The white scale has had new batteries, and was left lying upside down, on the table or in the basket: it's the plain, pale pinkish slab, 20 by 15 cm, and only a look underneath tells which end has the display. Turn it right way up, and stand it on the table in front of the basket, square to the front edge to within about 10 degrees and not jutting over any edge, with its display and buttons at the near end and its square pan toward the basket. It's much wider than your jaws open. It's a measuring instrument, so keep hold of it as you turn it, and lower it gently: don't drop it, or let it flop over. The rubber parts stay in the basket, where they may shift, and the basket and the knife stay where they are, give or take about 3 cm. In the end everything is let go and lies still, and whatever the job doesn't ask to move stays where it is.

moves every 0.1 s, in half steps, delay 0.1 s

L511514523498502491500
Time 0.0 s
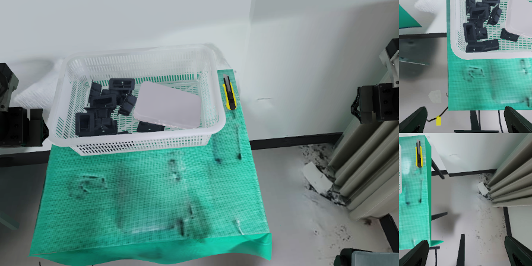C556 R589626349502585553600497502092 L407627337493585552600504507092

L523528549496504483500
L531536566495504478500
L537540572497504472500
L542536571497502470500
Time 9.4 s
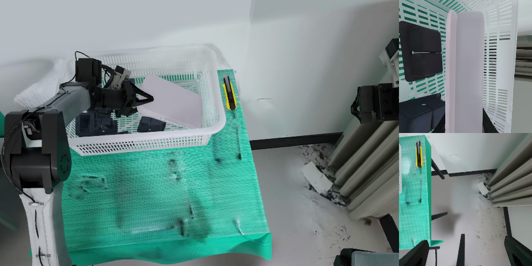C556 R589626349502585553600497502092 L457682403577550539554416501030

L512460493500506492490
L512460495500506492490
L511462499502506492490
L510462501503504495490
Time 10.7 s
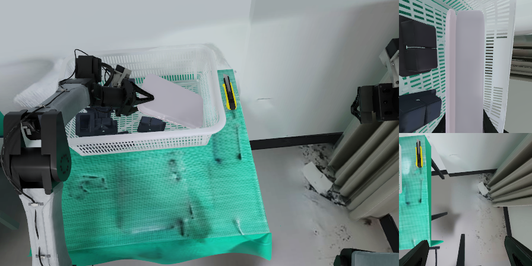C556 R589626349502585553600497502092 L458679402579550537552415503030

L504488501505502497490
L502492500
hold
L501506496
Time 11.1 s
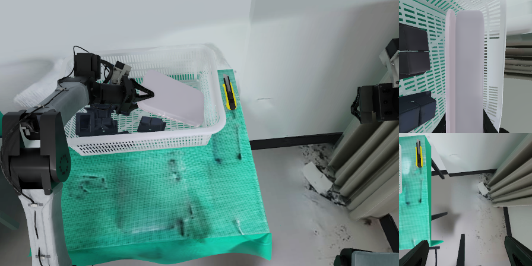C556 R589626349502585553600497502092 L459676403580547538551414500029

L500508498
L500508498
L500508498
L500508498
L501508496
L500508498
L499508496
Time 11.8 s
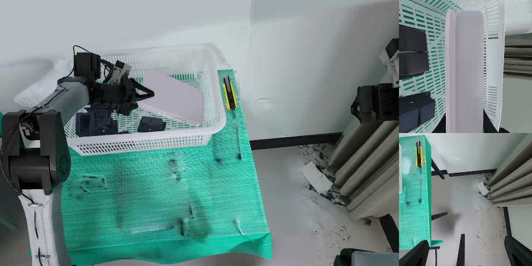C556 R589626349502585553600497502092 L459676403580547538551414499029

L499508496
L483492494
L467476493
L452458496
L440438507508500502490
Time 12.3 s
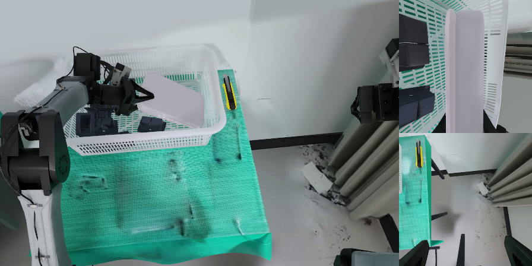C556 R589626349502585553600497502092 L458676399581549533550414506029

L439412520516498502490
L445400523518498503490
L460422519516500502490
L475418516516500502490
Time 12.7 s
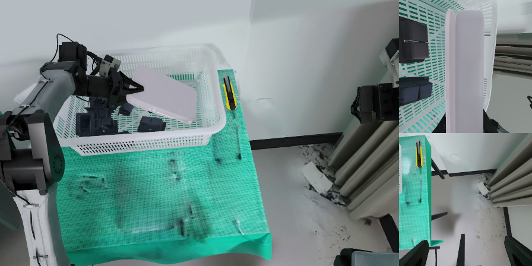C556 R589626349502585553600497502092 L452664401581548534550414504029

L481418512510500502490
L481430512508498502490
L479426517512498503490
L478434513505498503490
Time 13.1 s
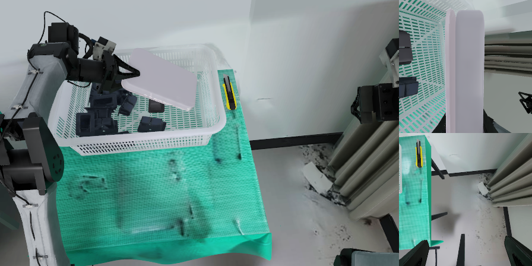C556 R589626349502585553600497502092 L452650400581547535550413500029

L477450517503496503490
R477508511493506513500 L479492519494492499490
R453516523487512526500 L478538513475486494490
R433520535480518536500 L478556507461482492490
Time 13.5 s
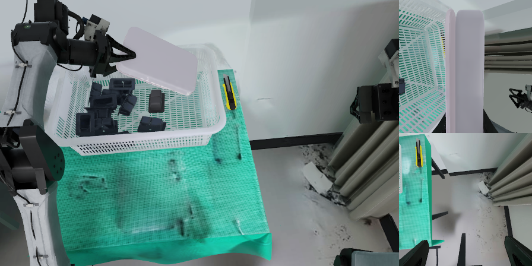C556 R587628350500587549600500500092 L453637400582544537549413496029

R424514538483522541500 L479552501457478489490
R418506537483524543495 L479530495462478488490
R417504534483526543495 L481512487462478488490
R414504536482528545500 L482496483466478487490
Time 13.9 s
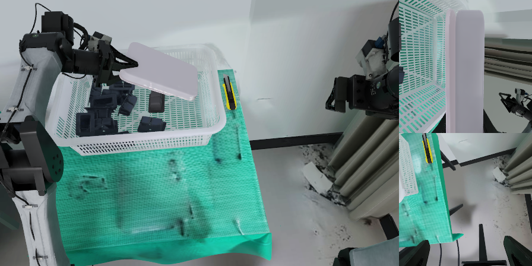C556 R576634355487592538598518489088 L453645398582547534543412519029

R412506535480528545500 L481490485468476488490
R412504537478528544500 L482494483467476485490
R410502539478528544500 L484502483463476484490
R410502539478528546500 L484508483461476484490
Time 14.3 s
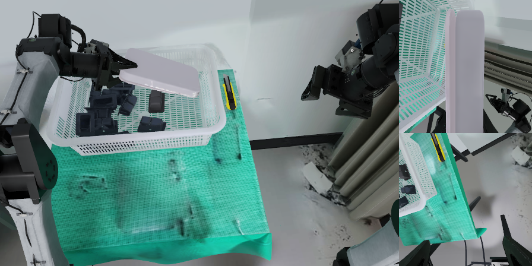C556 R563638361474592528590533474088 L453642395582546535535412533029

R410500539478528546500 L483510485460476486490
R409498541478526546494 L481508485462476486490
R410498539476526545494 L483506485462476486490
R408496538474524545500 L483504485463476484490
